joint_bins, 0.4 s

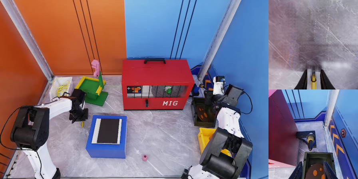R joints -31 88 62 -7 -26 -14, 414 -473 212, 87 -2 -50, -4 -100 -3, 38. L joints -9 108 66 -38 -2 -13, 364 252 16, 18 1 -98, 7 -100 0, 24. Camera -127 -58 873, 65 -1 -76, -1 -100 0

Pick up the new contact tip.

128 128 128 128 128 128 102 128 128 128 128 128 128 66
